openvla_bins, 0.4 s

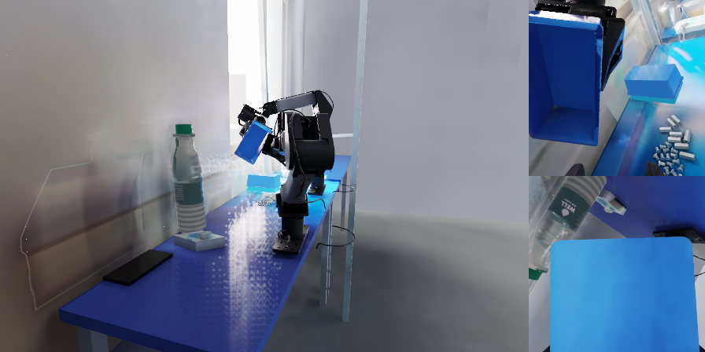R -45 -138 1213, -13 57 -81, 87 46 19, 78. L 28 -95 1110, -24 0 97, 90 38 22, 42. Camera 350, 0 -98 -19

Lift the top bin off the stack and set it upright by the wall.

128 128 129 127 128 128 101 128 127 139 133 130 136 115
